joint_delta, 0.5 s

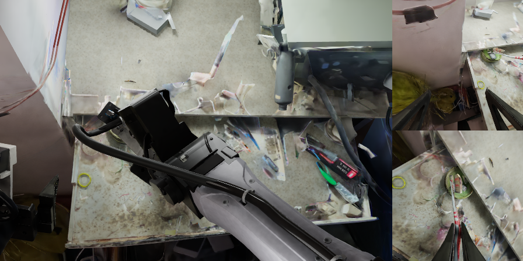R joints 36 104 69 -31 7 -21, 351 6 66, 40 17 -90, 77 -59 24, 10. L joints 3 56 18 1 11 8, 296 211 93, 80 -15 -58, -18 -98 0, 91. Camera 147 3 718, 34 -10 -93, -3 -100 9

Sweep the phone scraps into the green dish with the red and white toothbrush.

R416608689409441329490 L500500500500500500501
